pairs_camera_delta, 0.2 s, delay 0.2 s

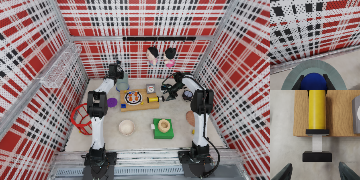R 261 54 937, -52 61 60, -13 -75 65, 75. L -126 -162 991, 23 -38 90, 97 19 -17, 31. Camera 837, 1 -66 -75

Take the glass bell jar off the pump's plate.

R: grip=+1 | L: position x=+0 y=+4 z=+9 rotation rx=+0.7 ry=-0.5 rz=-0.3 grip=-11
